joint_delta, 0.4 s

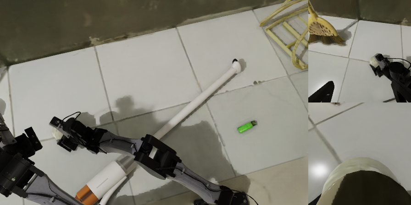R joints 56 148 117 -5 1 0, 378 343 19, 45 65 -61, 82 -57 1, 74. L joints 49 74 103 -75 23 22, 241 400 369, 70 23 -67, 32 -95 0, 92. Camera -104 52 1204, 43 -7 -90, -16 -99 0

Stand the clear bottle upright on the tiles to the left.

R510515504502497496494
